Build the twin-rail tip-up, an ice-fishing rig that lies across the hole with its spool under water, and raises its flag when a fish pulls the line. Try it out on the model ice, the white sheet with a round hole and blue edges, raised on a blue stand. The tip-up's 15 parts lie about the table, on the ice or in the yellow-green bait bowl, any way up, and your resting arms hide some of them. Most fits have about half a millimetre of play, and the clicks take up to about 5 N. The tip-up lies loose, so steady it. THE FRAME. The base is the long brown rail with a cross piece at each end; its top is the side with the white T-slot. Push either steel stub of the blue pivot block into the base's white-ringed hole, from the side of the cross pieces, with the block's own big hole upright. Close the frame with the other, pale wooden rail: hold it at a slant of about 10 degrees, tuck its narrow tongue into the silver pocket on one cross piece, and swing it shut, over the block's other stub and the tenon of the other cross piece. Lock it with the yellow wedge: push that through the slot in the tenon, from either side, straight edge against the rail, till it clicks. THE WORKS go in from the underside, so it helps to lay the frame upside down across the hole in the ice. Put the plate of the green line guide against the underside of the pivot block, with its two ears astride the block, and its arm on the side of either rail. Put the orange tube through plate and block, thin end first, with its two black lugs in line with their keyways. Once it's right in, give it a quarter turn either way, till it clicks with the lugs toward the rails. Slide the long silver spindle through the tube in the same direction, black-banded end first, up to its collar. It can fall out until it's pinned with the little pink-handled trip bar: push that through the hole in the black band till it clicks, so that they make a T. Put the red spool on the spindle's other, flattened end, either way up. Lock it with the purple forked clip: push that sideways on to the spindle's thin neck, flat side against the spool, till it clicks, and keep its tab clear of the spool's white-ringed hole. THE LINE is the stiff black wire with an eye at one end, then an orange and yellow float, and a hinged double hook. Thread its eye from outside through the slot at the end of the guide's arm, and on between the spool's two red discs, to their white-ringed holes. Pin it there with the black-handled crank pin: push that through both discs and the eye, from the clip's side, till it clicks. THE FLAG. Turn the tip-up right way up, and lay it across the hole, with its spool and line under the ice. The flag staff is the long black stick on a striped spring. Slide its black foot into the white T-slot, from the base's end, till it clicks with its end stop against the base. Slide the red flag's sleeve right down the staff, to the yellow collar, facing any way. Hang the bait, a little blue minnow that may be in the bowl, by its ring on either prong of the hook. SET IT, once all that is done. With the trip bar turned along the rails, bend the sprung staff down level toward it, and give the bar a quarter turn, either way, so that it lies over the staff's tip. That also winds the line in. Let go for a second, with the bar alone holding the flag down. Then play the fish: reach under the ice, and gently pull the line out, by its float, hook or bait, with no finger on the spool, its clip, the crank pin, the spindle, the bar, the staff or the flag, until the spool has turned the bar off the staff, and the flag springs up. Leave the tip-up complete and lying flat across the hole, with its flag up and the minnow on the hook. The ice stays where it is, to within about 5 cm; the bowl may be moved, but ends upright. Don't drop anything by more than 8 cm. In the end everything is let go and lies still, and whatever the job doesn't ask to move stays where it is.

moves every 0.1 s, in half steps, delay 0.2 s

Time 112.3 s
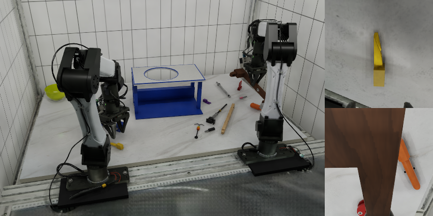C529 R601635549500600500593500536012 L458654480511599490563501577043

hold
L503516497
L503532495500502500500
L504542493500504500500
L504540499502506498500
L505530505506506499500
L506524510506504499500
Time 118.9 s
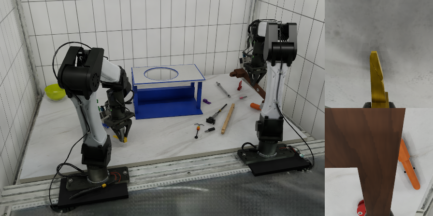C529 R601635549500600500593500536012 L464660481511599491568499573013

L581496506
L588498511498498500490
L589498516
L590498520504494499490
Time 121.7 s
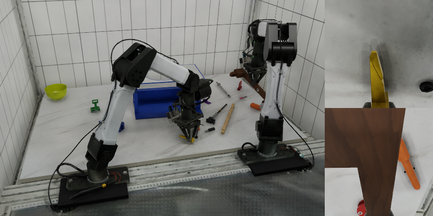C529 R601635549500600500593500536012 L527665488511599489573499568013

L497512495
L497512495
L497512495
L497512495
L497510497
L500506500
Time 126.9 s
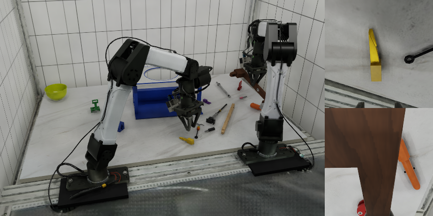C529 R601635549500600500593500536012 L528652490514599490574496567026

L564444588537516471505
L563438592541516472505
L563434594543516473500
L562430596545514475500
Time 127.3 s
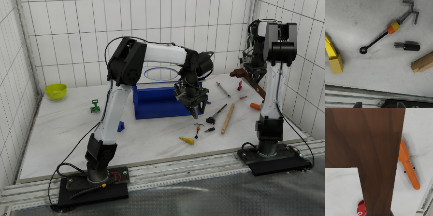C529 R601635549500600500593500536012 L538640501531595505576472559031

L559430595546514476500
L555426594548512478506
L551422593548512478506
L549410593550510478505
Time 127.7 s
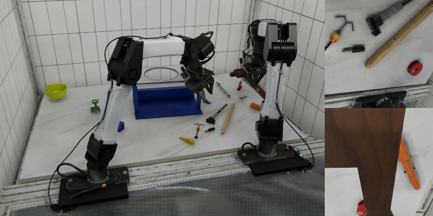C529 R601635549500600500593500536012 L546626514545586522574450545035

L547404593552510477500
L534400596554506479500
L525398600556504480500
L501410615553498485506
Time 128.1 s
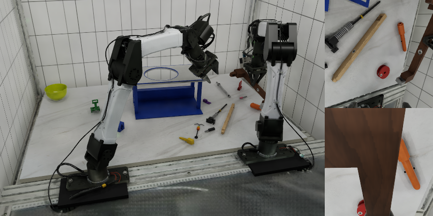C529 R601635549500600500593500536012 L551612524556575536569434530040

L482420627552494489506
L468446624542492495506
L462468613535490500500
L464480598528490502500
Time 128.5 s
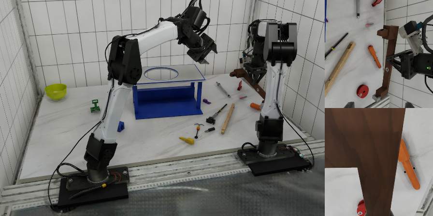C529 R601635549500600500593500536012 L547595541561559553563423513046

L482490570522494501500
L478488569522494501500
L471486573522492501500
L458484587524490501500
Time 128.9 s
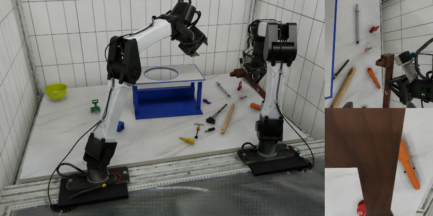C529 R601635549500600500593500536012 L541593550557556560563423510048

L469486575520492500500
L466486570520492502506
L466486570522492503506
L454484576522490503500
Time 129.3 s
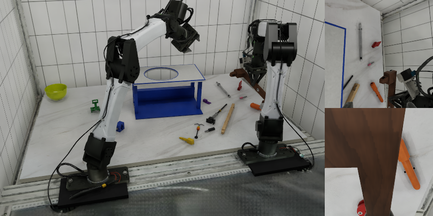C529 R601635549500600500593500536012 L532591560553552566564424508050

L464490568520492502500
L460488569520492502500
L458488568521492505500
L453484571521492505500
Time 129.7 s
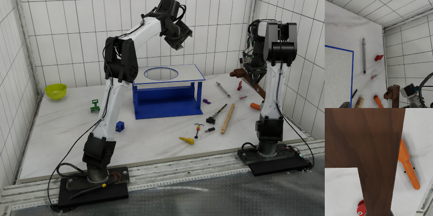C529 R601635549500600500593500536012 L524589568549550571565425507053

L459486563520492502500
L465488556520494502506
L473492547518494504506
L477494546516496504500
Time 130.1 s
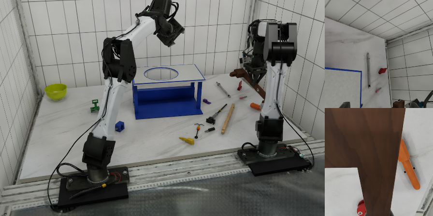C529 R601635549500600500593500536012 L516587575545547576567426506056

L478496544516496504500
L480496543514496501500
L487498538514496501500
L492498537514496501500
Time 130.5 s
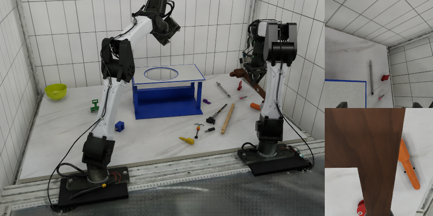C529 R601635549500600500593500536012 L511586578542545579568427505058

L494498536514498501500
L490500537512496501500
L487500538512496501500
L492500535512496501500
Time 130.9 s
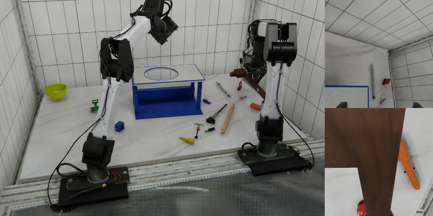C529 R601635549500600500593500536012 L509585579541544580568427505058

L499498531512498501500
L504496528510500500500
L505496526510500500500
L505498526510498500500
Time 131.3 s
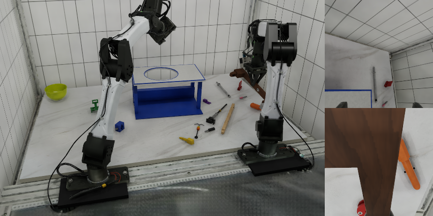C529 R601635549500600500593500536012 L507585581540544580569428505058

L503508521508498500500
L503508521506498499500
L503508521506498499500
L503504521508498500500
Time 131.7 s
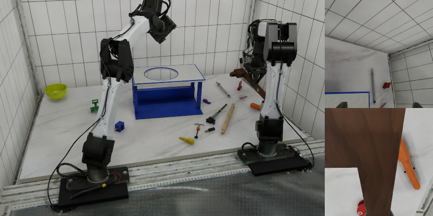C529 R601635549500600500593500536012 L508585581540543581569427504058

L503504521508498500500
L503504521508498500500
L503504521508498500500
L503504521508498500500
L502506519506500501500
L502508517
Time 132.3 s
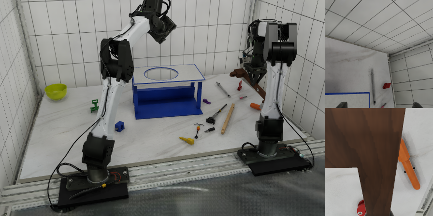C529 R601635549500600500593500536012 L508584582540541582568427503058

L502508511
L500500508
L499490504
L499488504
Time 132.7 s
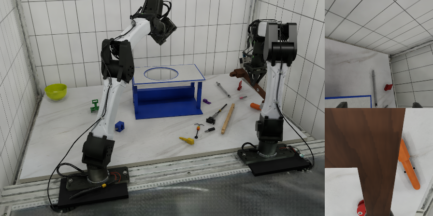C529 R601635549500600500593500536012 L508587583540542581569428503058

L499488504
L499488504
L499488504
L499490504
L499490504
L499492504
L499494504
L500494502
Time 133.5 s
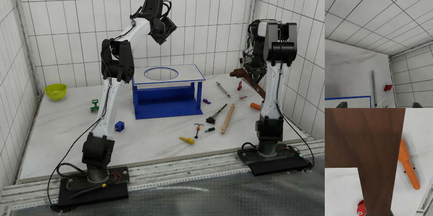C529 R601635549500600500593500536012 L508586583540541582569428502058

L474492517506496501500
L446488531509492504500
L425484543513488505500
L441486534511490505500
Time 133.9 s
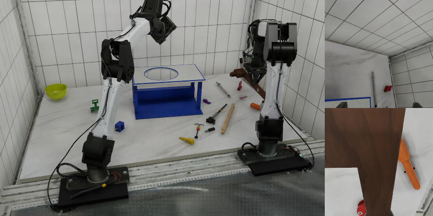C529 R601635549500600500593500536012 L505585585539540583570428502058

L444486530511492507506
L444486530510494508506
L433486534510492508500
L447490527508494508500
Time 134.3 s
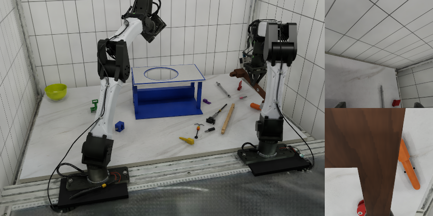C529 R601635549500600500593500536012 L494584591532538587572430504064

L442508522502494511500
L445520518497494512500
L434532518495494515500
L448530513493494513500
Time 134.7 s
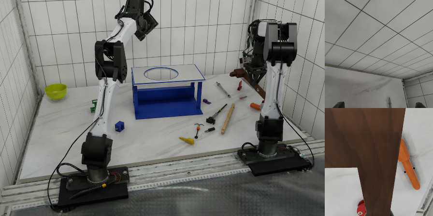C529 R601635549500600500593500536012 L484584595526536590574433505064

L450546505487496513506
L457560501480498514506
L453574498476498517500
L462568498478498514500
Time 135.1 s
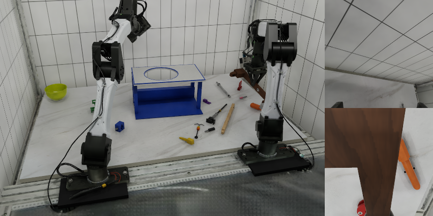C529 R601635549500600500593500536012 L474587597521539590578438509068

L459574491474498515500
L458576485472498514500
L453590481467498517500
L462578485473498512500
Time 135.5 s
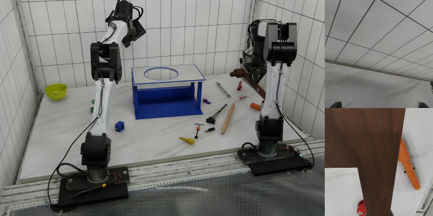C529 R601635549500600500593500536012 L467596597516549586582445516069

L461586481470498514500
L460590477468500513500
L451598471464500514500
L461582475469500511500
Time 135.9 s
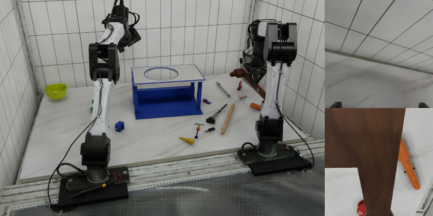C529 R601635549500600500593500536012 L460605596511559580585453523069

L458586470467500511500
L459590464462500512500
L454594457460502512500
L463576463467500509500
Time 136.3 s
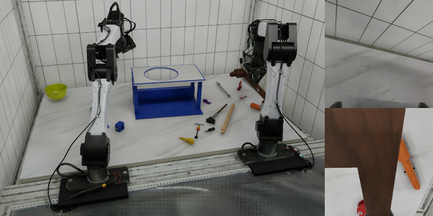C529 R601635549500600500593500536012 L453614593507569572588461528069

L460572458467500509500
L460574452465502511500
L455586445461502510500
L463576453465502509500
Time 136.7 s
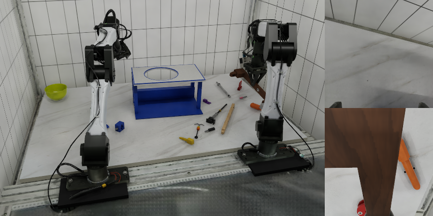C529 R601635549500600500593500536012 L446623589503577563589469533069

L463578445462502506500
L462580440459504507500
L458582431457504507500
L468562444466502505500
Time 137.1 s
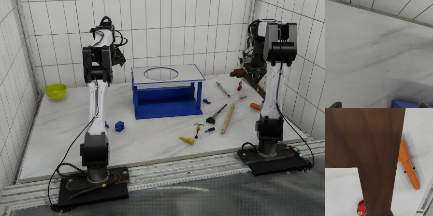C529 R601635549500600500593500536012 L439632584501585552591478536069

L469562438464502504500
L468566431460504503500
L465576420454506502500
L459582411451506501500
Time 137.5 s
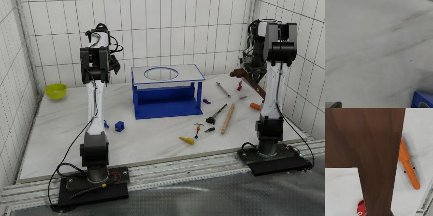C529 R601635549500600500593500536012 L433638578499591542592485537069

L458578404449504501500
L466568406451506499500
L475558410453506498500
L483550418458506497500
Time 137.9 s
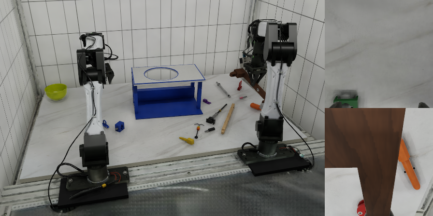C529 R601635549500600500593500536012 L425646569498597525592492538069

L490540426464504496500
L494532435468504497500
L498524446474502498500
L499522451476502497500
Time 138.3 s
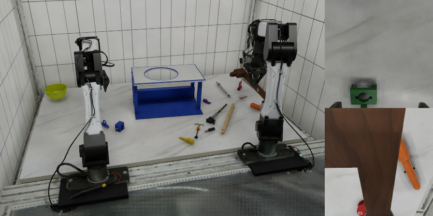C529 R601635549500600500593500536012 L422651562499599514593496536069

L499522451476502497500
L497524448474500496500
L497526448474500496500
L499526449474500496500
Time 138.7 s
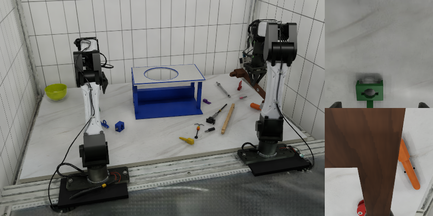C529 R601635549500600500593500536012 L421652560499599510594498535069

L499524451477500495500
L502522453479500495500
L503520458479500495500
L506512462482498496500
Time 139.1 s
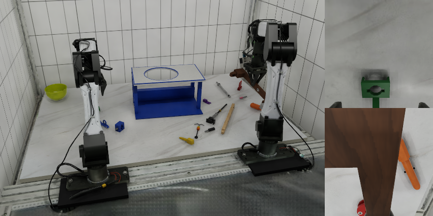C529 R601635549500600500593500536012 L419653558499600507594499534069

L507508469484498496500
L507508471484498496500
L509508471484498496500
L509508471486498497500
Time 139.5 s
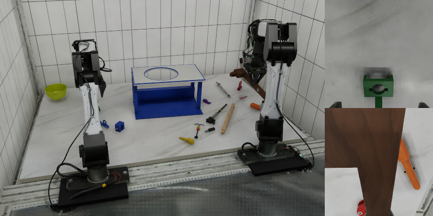C529 R601635549500600500593500536012 L419654556499600504594499534069

L509506471486498497500
L507506471486498497500
L507506471486498497500
L507504471486498497500
L507504471486498497500
L509504471486498497500
L509504471486498497500
L509504471486498497500
L507506471486498497500
L507504471486498497500
L506504475488498497500
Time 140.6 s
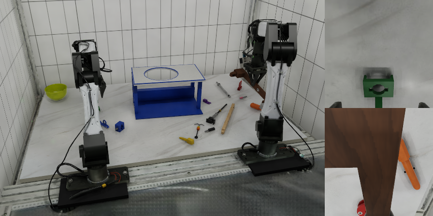C529 R601635549500600500593500536012 L419655556500600503594499534069

L507504477490498498500
L505504479490498498500
L505504479490498498500
L504502480490498498500
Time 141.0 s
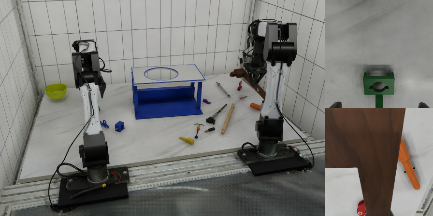C529 R601635549500600500593500536012 L419655555500600502594499534069

L506502481490498498500
L504502480492498498500
L504504480492498498500
L504504480492498498500
L506502483492498498500
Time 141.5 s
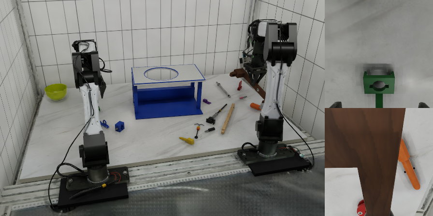C529 R601635549500600500593500536012 L420655555500600501594499534069

L504498484494498499500
L504510484494498499500
L504520484494498499500
L504526484494498499500
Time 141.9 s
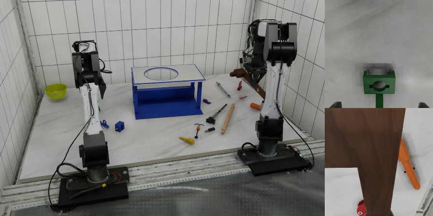C529 R601635549500600500593500536012 L420656554500600501594500534069

L503518488
L502508492
L501498494
L501494494
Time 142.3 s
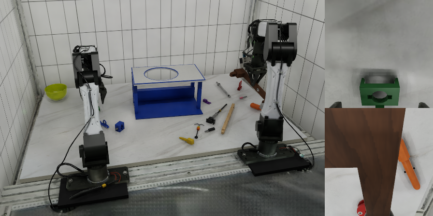C529 R601635549500600500593500536012 L420663553501600497594500534069

L501492494
L500498490
L501496488
L500488490
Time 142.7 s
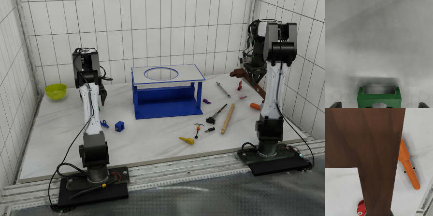C529 R601635549500600500593500536012 L420665553501600498594500534069

L500482490
L502476492
L500476490
L500474490
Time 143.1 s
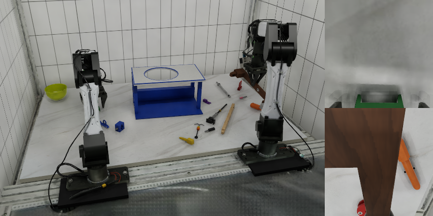C529 R601635549500600500593500536012 L420667553501600498594500534069

L500474490
L500474490
L500474490
L500474490
L502478490
L502488490
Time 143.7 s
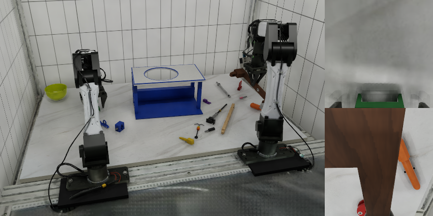C529 R601635549500600500593500536012 L420666553501600499594500534069

L502500490
L504508493
L504506493
L501506494
